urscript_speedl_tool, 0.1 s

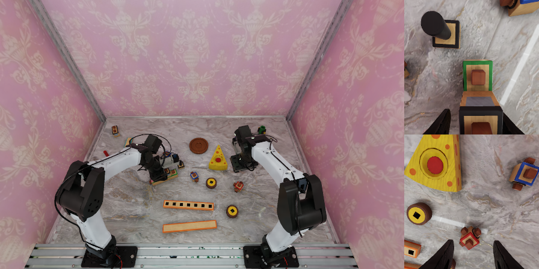R 161 765 443, -7 98 19, 97 2 26, 50. L -195 832 450, 27 96 12, 38 2 -93, 53. Camera 872, -1 77 64, 100 1 0

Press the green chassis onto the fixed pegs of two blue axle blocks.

speedl(in_tool([0.000, 0.000, 0.000, 0.00, 0.00, 0.00]), a=5) # right
rq_move(114) # right
speedl(in_tool([0.000, 0.000, 0.000, 0.00, 0.00, 0.00]), a=5) # left
rq_move(108) # left
